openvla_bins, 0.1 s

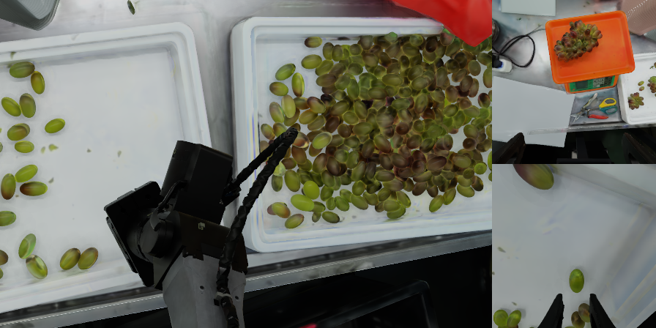R -136 75 1029, -38 -2 92, 43 88 20, 27. L -534 104 504, -35 -49 80, 93 -5 37, 93. Camera 1054, 39 2 -92

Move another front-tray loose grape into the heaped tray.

127 128 130 128 128 128 77 128 128 128 128 128 128 255
